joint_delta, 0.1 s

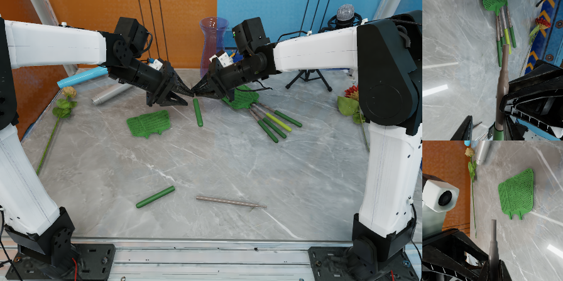R joints 29 113 83 -14 -44 49, 384 44 155, 12 86 -49, 8 -50 -86, 9. L joints -18 100 74 -33 45 -43, 360 69 152, 15 -78 -61, 15 -59 79, 29. Camera -157 -1 541, 68 1 -73, 1 -100 0

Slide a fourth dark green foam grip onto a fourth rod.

R503501503495498502491 L533467519424529553501
